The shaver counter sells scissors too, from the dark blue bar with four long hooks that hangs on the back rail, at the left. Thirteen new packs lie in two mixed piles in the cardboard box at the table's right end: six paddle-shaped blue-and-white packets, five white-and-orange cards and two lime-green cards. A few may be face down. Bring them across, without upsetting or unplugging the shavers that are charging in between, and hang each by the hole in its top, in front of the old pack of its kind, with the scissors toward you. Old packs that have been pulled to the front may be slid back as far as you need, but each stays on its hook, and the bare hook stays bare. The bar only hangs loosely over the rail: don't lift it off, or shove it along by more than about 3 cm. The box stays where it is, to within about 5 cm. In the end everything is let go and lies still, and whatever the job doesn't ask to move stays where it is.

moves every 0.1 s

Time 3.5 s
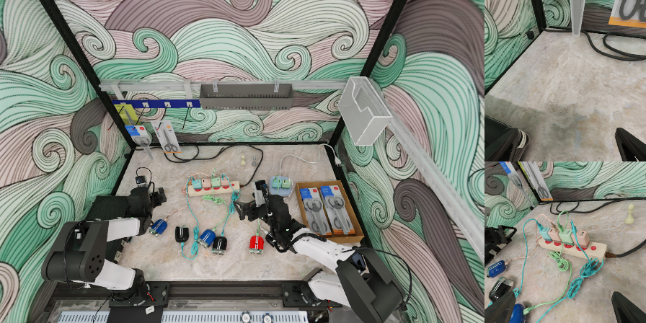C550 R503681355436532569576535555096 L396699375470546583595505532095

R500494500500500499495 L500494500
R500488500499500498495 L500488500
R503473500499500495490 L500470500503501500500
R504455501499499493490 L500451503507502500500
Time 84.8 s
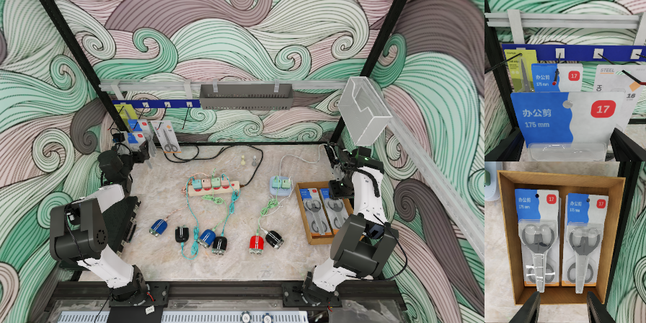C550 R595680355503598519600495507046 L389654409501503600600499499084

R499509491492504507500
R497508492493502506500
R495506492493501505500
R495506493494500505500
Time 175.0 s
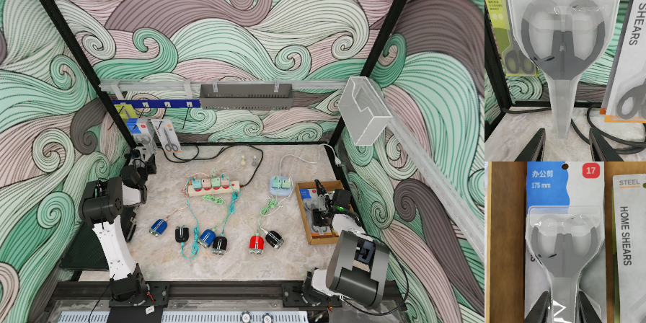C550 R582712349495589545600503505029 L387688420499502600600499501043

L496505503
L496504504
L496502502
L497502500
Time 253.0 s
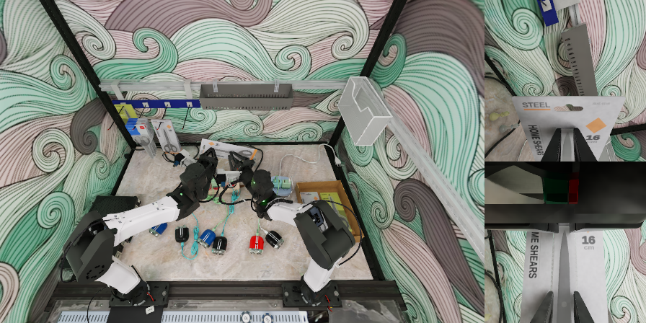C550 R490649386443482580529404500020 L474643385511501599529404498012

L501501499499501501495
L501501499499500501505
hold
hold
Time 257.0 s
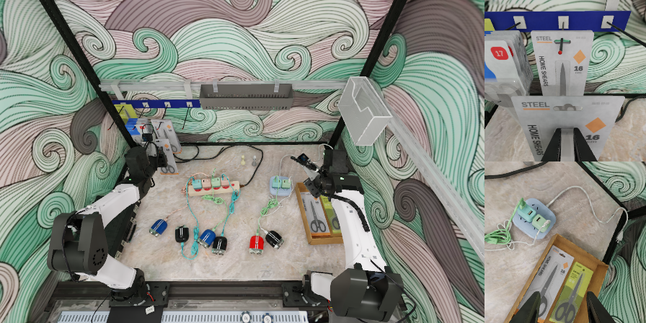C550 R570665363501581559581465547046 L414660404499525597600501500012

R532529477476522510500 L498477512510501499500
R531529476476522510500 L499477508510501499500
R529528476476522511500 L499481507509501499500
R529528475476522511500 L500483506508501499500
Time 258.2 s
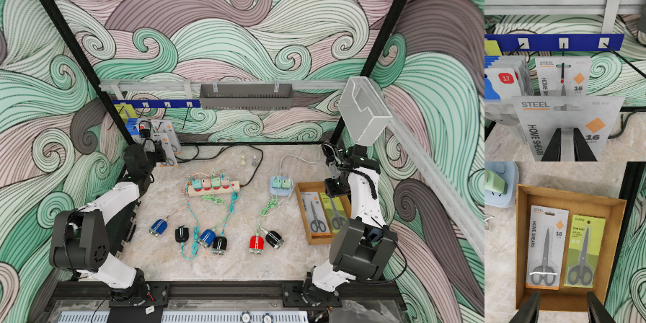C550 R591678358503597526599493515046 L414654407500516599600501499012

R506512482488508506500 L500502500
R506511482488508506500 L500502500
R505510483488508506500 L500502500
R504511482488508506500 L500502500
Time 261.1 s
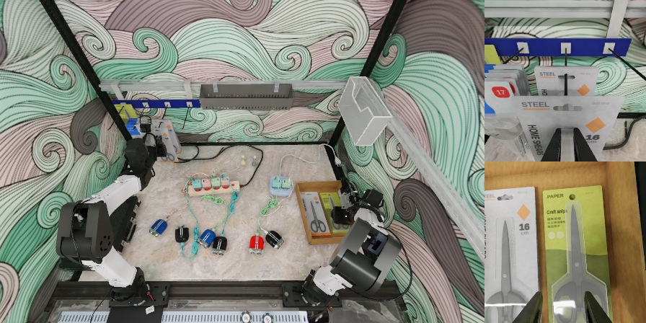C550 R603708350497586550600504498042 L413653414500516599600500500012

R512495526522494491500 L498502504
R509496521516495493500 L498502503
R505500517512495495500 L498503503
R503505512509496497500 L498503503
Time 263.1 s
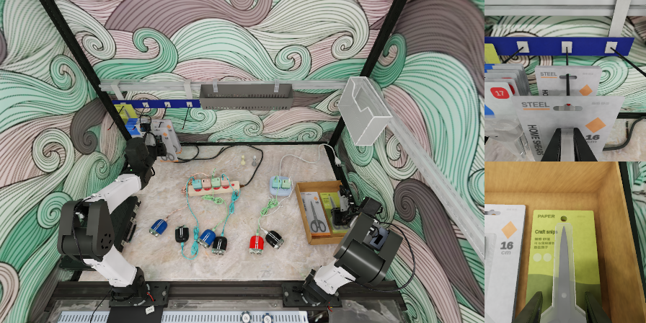C550 R606713356501576565600497503042 L412653415500516599600500500012

hold
R500502500 L500500501
R501503500499500501500 L501500501
R501505501 L501500502
R501505501499500502500 L501500503
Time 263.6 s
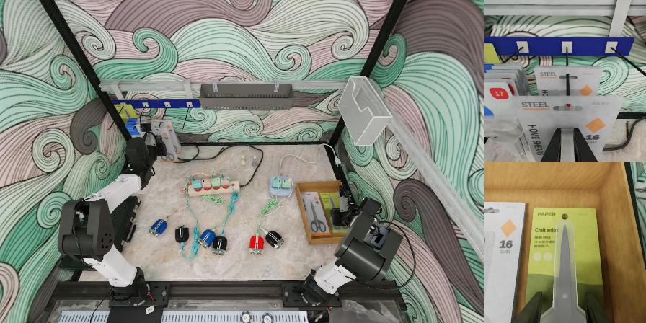C550 R606715356500577564600498503042 L412653415500516599600500500012

R501503502 L501500504
R502501502 L501500504
R503500501 L501500503
R503500501 L501500502
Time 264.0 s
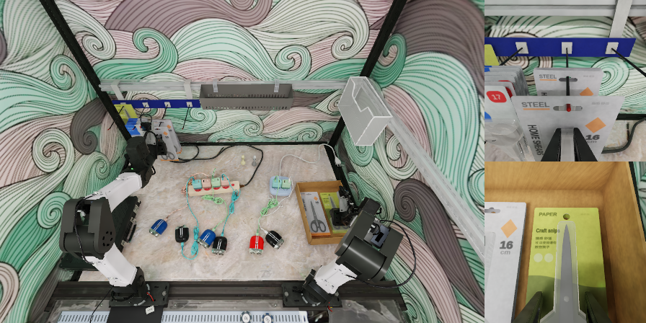C550 R606715356498576565600499504042 L412653416500516599600500500012

R503500500
R503500500
R503500500
R503500500
R502500500
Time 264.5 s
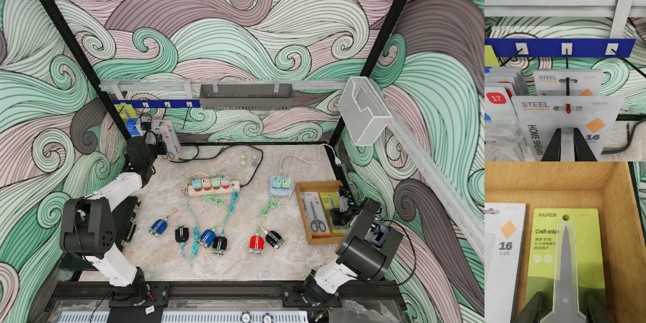C550 R606715357498576565600499504042 L412653417500516599600500500012

hold
hold
hold
hold
hold
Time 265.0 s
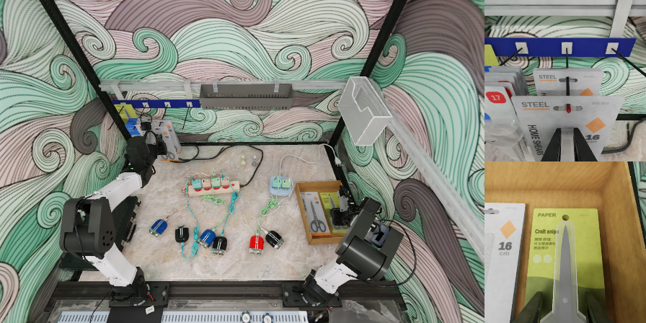C550 R606715357498576564600499504042 L412653417500516599600500500012

hold
R501500499499501500495 L500502502
R501500499499501500495 L500503504
R501500499499500500490 L500505509
R500500500500500500490 L500505513
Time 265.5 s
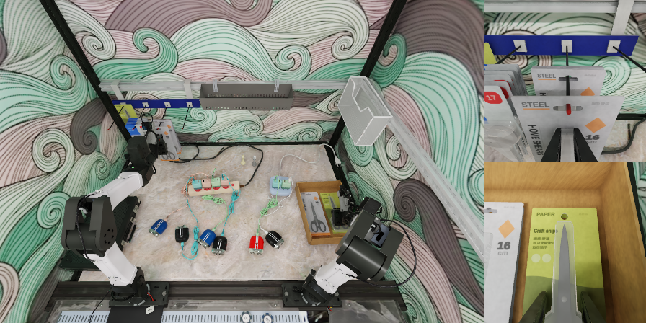C550 R606715356499577564600499504031 L412655418500517599600500500012

R500500500500500500490 L500503516
R500500500500500500490 L500501515
R500500500500500500490 L500501513
R500500500500500500490 L500502510
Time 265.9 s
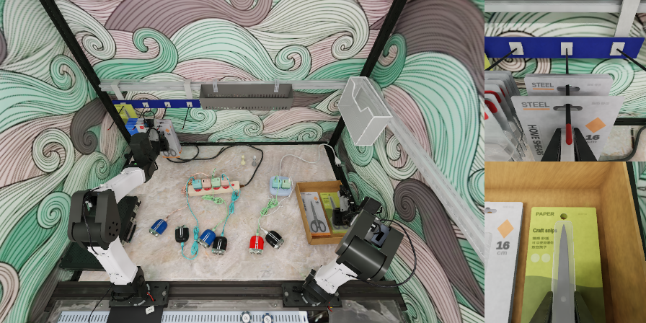C550 R607715356499577564600499503020 L412655423500516599600500500012

R499500500500500500490 L500502508
R499500500500500500495 L500501508501500500500
R499500500500500500495 L500501508
R499500500500500500495 L500501508
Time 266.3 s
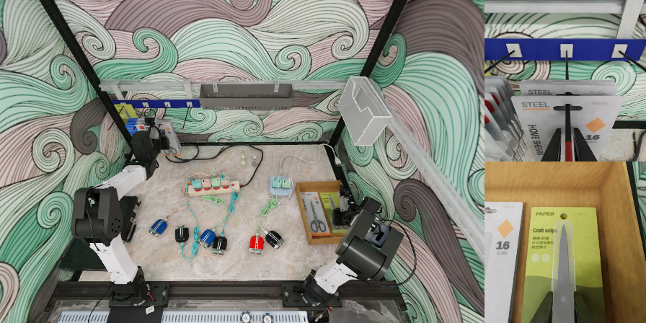C550 R607715356499577564600499503020 L412655426500515599600500500012

R499500500500500500505 L500501505
L500501502
hold
hold
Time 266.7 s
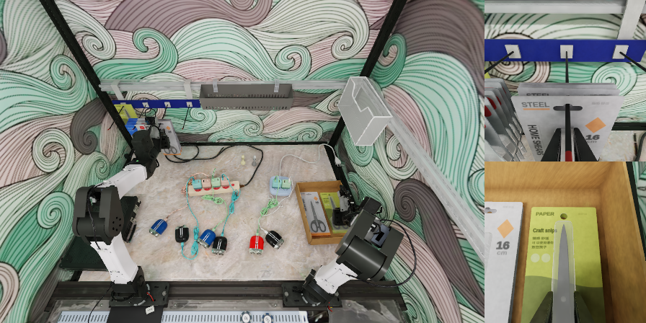C550 R607715356499577564600499503020 L412655427500515599600500500012

R500494500 L500501500500500500540
R500488500 L500501499500500500540
R500473500 L500501491500500500540
R500459501 L500502483500500500540
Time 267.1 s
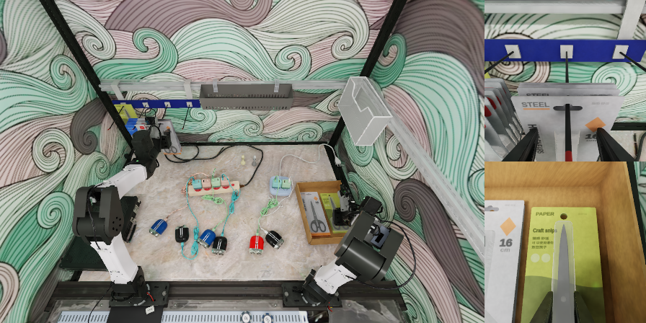C550 R606713355499578562600499503020 L412656427500515599600500500067

R501457503 L500502480500500500538
R497454504504498497500 L501496469501500499519
R492457501503496497500 L503485462504500498500
R489455501503495496500 L503482456505499498500
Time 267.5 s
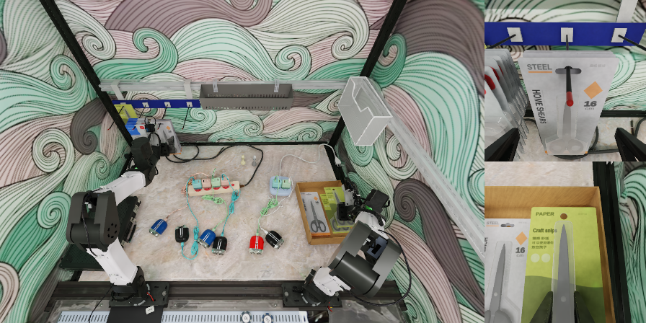C550 R607700356501577564600497503020 L412659418500519598600500500095

R486450505505492492500 L508480456505499494500
R482449507507490489500 L514482458505499491500
R481454506507489489500 L517486460504499489500
R480454507507488487500 L520487463504499486500
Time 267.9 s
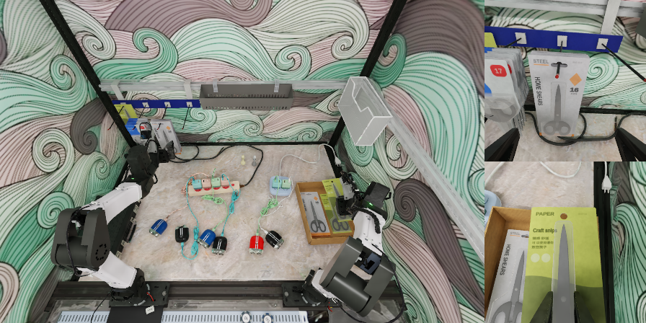C550 R602687357502573568599488510020 L416655406501515599600493500095

R481453508508488486500 L521487465503498483500
R481453508509488485500 L521488468503498482500
R479453508510487485500 L522488467503498480500
R476454509511486484500 L522490465502498478500
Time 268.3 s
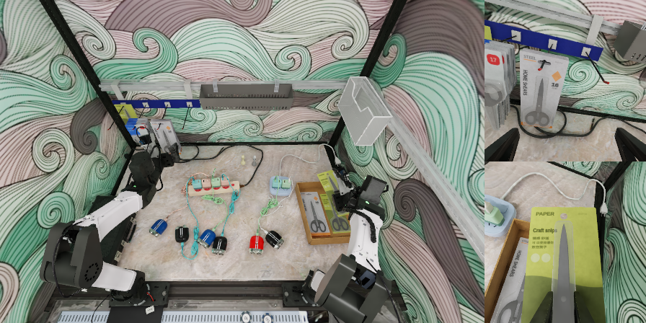C550 R596677358503569572595476519020 L424651399503512599598479499095

R477460509510487486500 L519493469501498480500
R473462510511486486500 L520493468501499479500
R470464512512485486500 L521495466500499478500
R474468511511487487500 L517500470498499481500
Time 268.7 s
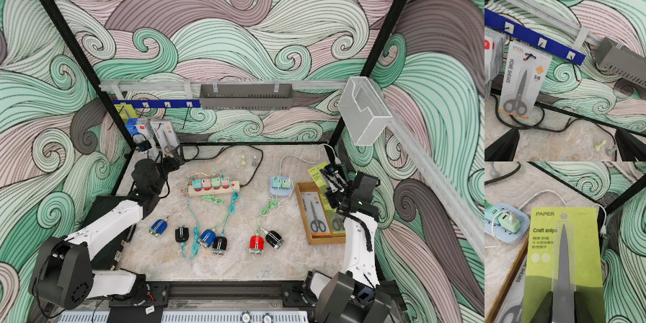C550 R587669360500564577589464530020 L432647390506507600591459497095

R471467512513486487500 L518499469498500480500
R469466513515486486500 L518499469497500479500
R472469513515487488500 L516504471497500483500
R471469513516486488500 L517502470497501482500
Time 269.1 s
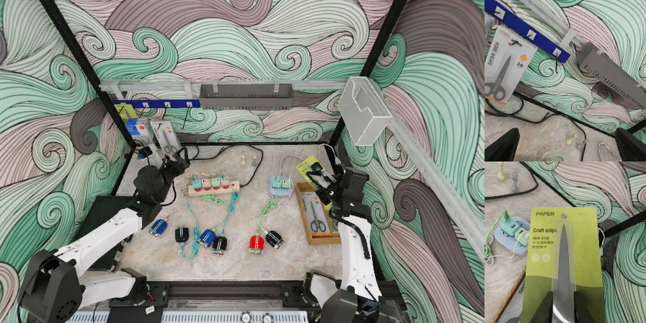C550 R576662363494556582578452539020 L441642381511504599580440493095

R469471513516486488500 L517503470496501481500
R471474512514487489500 L515505473496501483500
R468472512516486489500 L518504477496501482500
R467470513517486489500 L519507481495501481500
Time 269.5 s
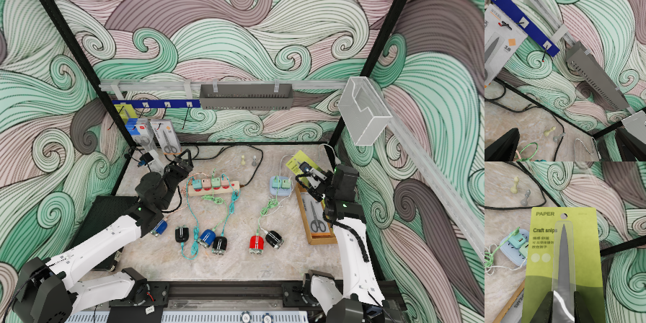C550 R566658366487550586568442545020 L449639374515502599567426491095

R469471512516487490500 L518508484495501483500
R466471512518487491500 L521508491495500482500
R465471513519487491500 L524508498496499481500
R467474511518488492500 L524507501496499483500
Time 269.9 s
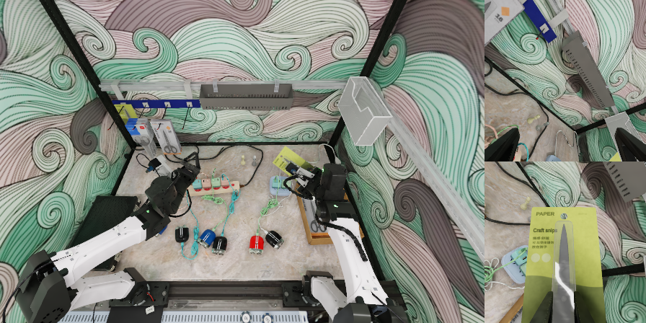C550 R554654368477542588556432547020 L458642371518504598554416493095

R465475512520488492500 L525500506498499482500
R464478514521488492500 L523492508500498480500
R465481513519489493500 L521490509501498482500
R463481514520488494500 L517493510500497485500
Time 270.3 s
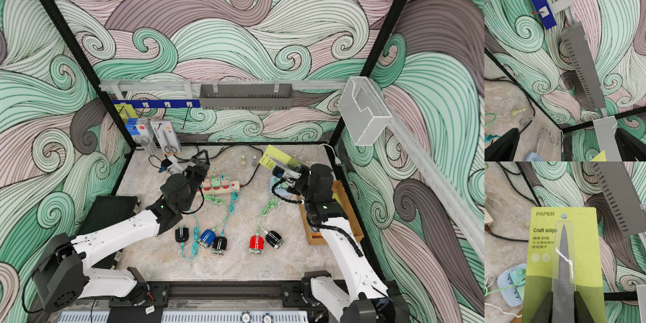C550 R543653371467534588545424546020 L466643374519503598540409495095

R461480515522489495500 L512495512500497488500
R461481514522489496500 L509494512500497490500
R459480514522489496500 L506496511500497494500
R459477514524490497500 L503497509500497496500
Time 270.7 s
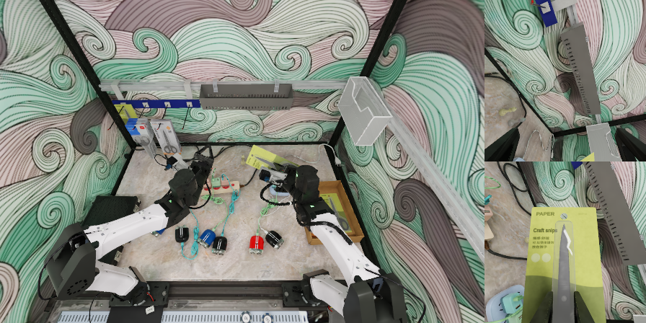C550 R532654374459526587537418543020 L469642379516502599533406496095

R457475513525490498500 L501497509500497498500
R456476512525491499500 L499498507
R457475512525492499500 L498499506
R456474511526492500500 L498500504
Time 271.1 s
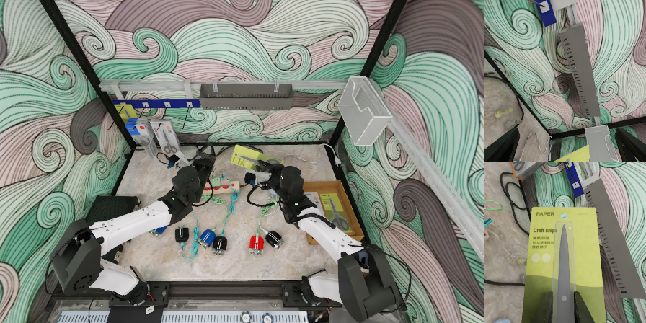C550 R517654378449515585530411534020 L471641381515502599531405497095

R470474508522495501500 L497500503
R470472507522495502500 L496499503
R468468508523496503500 L496498503
R460470508524495503500 L497498503
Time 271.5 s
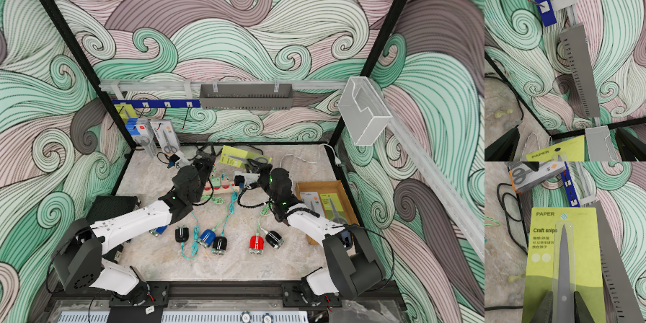C550 R506655380443506582526407525020 L471641381515502599531405497095

R467470507522496504500 L497500502
R473465506522497505500 L497500502
R478462506521498506500 L497501501
R478463505520498505500 L497501501
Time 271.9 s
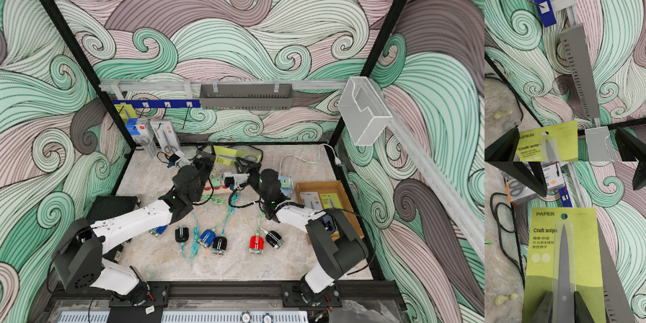C550 R495655383439496579525404515020 L471641382515501599531405497095

R481468503517498505500 L497501501
R485471502515498504500
R488473501514499504500
R491474500512499504500
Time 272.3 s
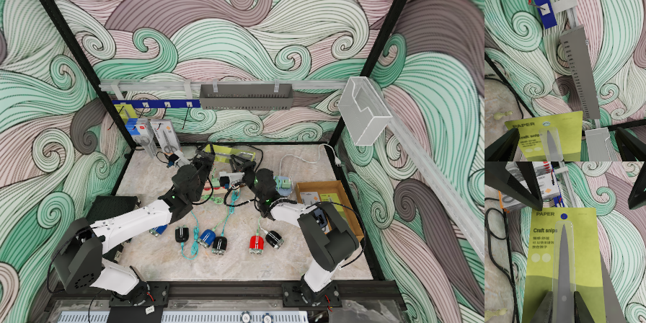C550 R490653385437490577526404509020 L470641382514501599531405497095

R491476500511499504500
R491477500511499504500
R489478501511499504500
R488479500511499504500
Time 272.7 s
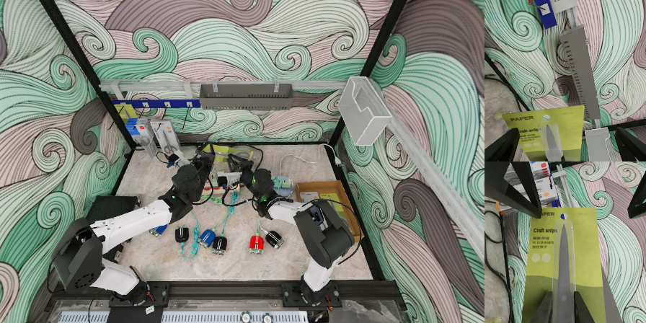C550 R488653385436488576526404506020 L470641382514501599531405497095

R492479500510500504500
R495478499509500504500
R498478499508500504500
R499478499508500504500
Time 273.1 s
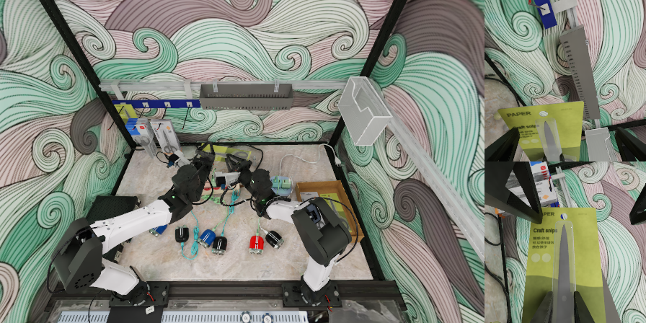C550 R487653385436486576526404505020 L470641382514501599531405497095

R498479499508500503500
R498479499508500503500
R499482499507500503500
R499489498504500502500
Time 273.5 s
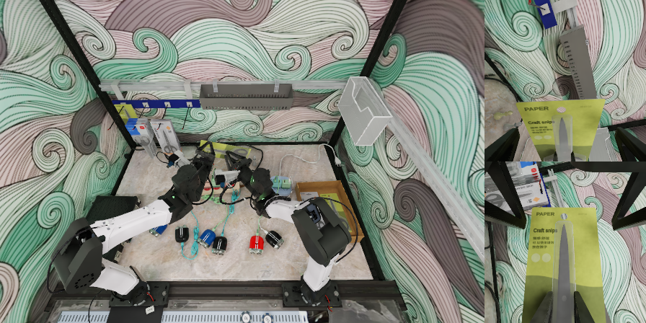C550 R486648385436480575529404499020 L470641382514501599531405497095

R499496499
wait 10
R500502500 L501501501
L501501502500499500500
L501502504
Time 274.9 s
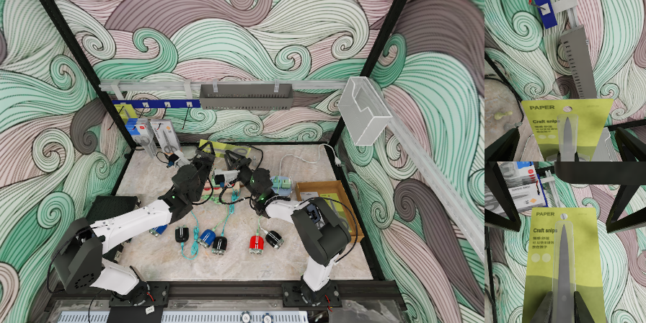C550 R486647385437479574529404498020 L470641382514502599531405497095

L502503505499499499500
L502503507
L502503509
L502501511500498499500
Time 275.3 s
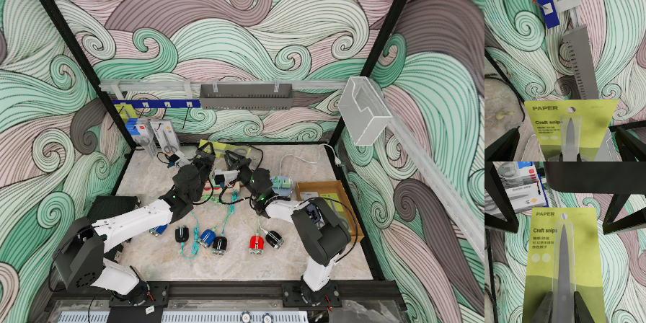C550 R486647385437479574529404498020 L470643383514503599531405498095

L503498511
L504495511
L503494510
L502494508
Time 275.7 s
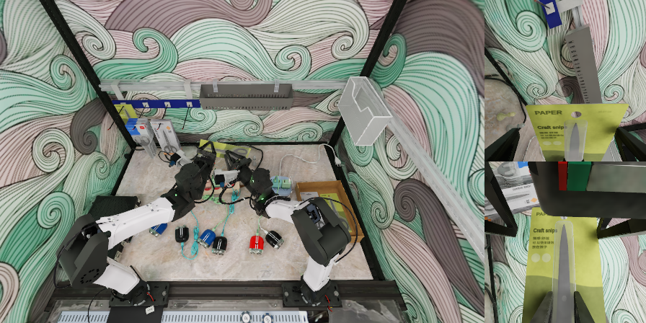C550 R486647385437480575529404498020 L470644385513503599531405499095

L502494507
L502493506
L502493506
L502493506
L502493506
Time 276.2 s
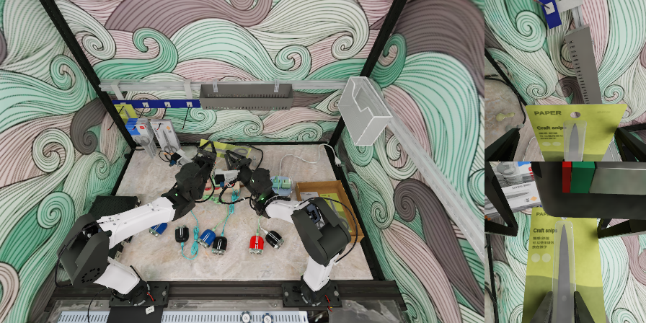C550 R486647386437480575529404498020 L470644385513503599531405499095

L502494505
R499500498 L500495503
R498500498 L499495502
R497500497 L499496501
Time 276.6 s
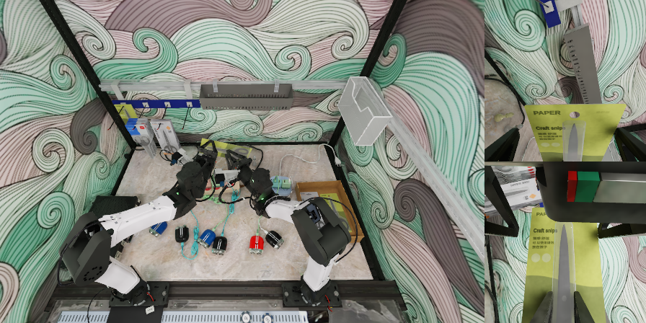C550 R487647386439480576529404498020 L471643386513503599531405499095

R497500497 L499496501
R497500497 L499496501
R497500497 L499496501
R498500498 L499497501
R497501498 L499497500
hold
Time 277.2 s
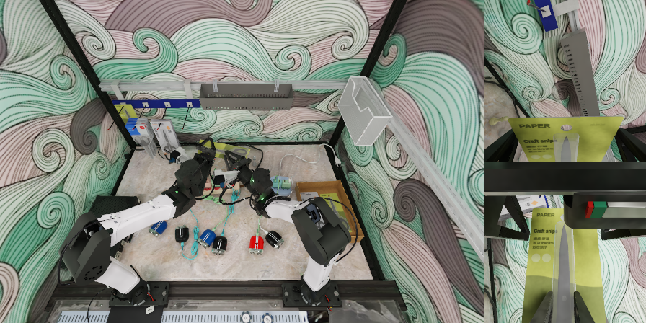C550 R485647385435479573529404499020 L470641387511501599529404497095

R503501502 L503504497
R505501504500504501500 L504507497
R505501504500504501500 L503507497
R505500503500504501500 L502507498
R504501503500503500500 L502507498498500502495
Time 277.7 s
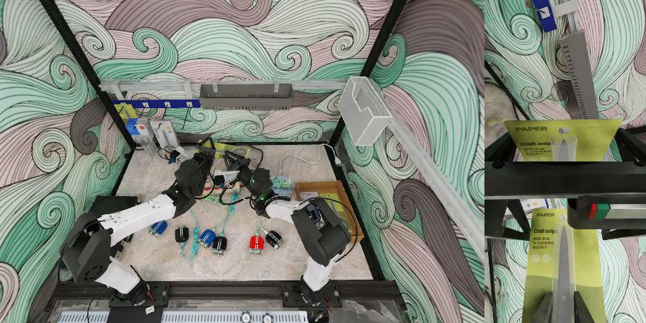C550 R485647385435479573529404498020 L470640387511500599529404497095

R503501503 L502507498498500502495
R502501502 L502506498498500502490
R502501501 L502506498498500502490
L501506499498500502490
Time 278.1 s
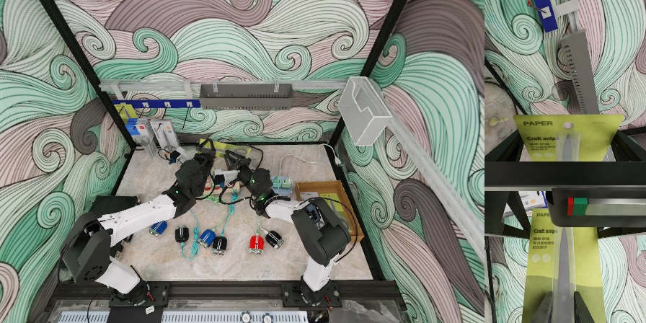C550 R486647385436479574529404498020 L470641387511501599529404498084

R501502501 L501505499499500501490
R501502501 L501504499499500501495
L501504499499500501495
L501503500499501501495
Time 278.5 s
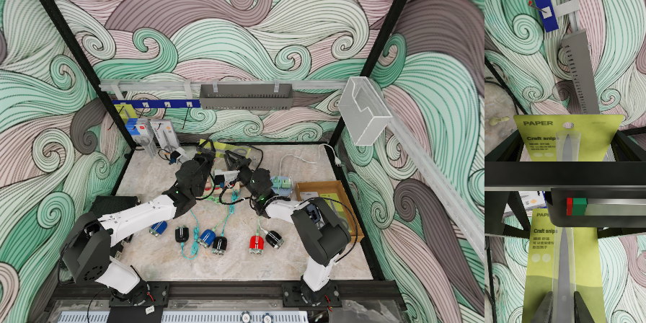C550 R486647385436479574529404498020 L470641387511501599529404498083

L501503500499501501505
L501503500
L500503500
L500503500
L500503500
L500502500
L500502500
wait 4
R500500500500500500527
R500500499500500500527
R506501494500500501516 L498497504
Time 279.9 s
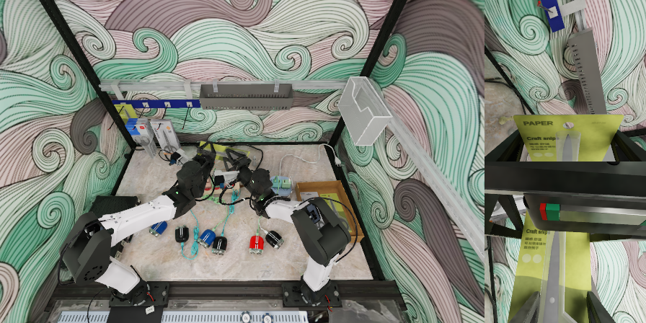C550 R486648385436480574528404498046 L469644387510505599533405501083

R513503490 L497488508503501498500
R526504483496502501500 L487484515503501502500
R536498478495503502500 L475478520504500504500
R531488481497502503500 L476475519505498502500
